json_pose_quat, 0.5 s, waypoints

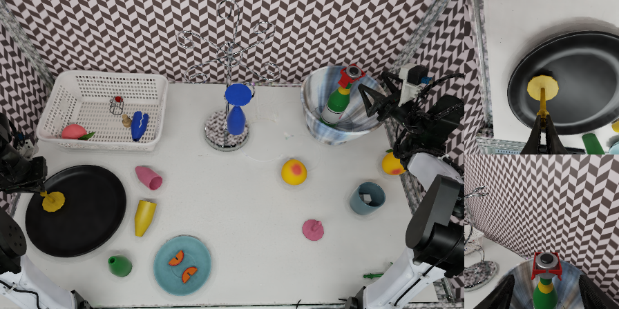R 530 -382 258, 86 51 2, 51 -86 2, 75. L 314 462 92, -4 -3 -100, 26 -96 1, 7. Camera -12 4 851, 49 -4 -87, -2 -100 3
{"right": {"position": [0.530, -0.382, 0.258], "rotation": [0.183, -0.674, -0.193, -0.689], "gripper": 0.075}, "left": {"position": [0.314, 0.462, 0.092], "rotation": [0.010, 0.991, 0.133, -0.021], "gripper": 0.007}}

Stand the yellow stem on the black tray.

{"right": {"rotation": [0.184, -0.674, -0.194, -0.689], "gripper": 0.076}, "left": {"position": [0.313, 0.458, 0.084], "gripper": 0.000}}
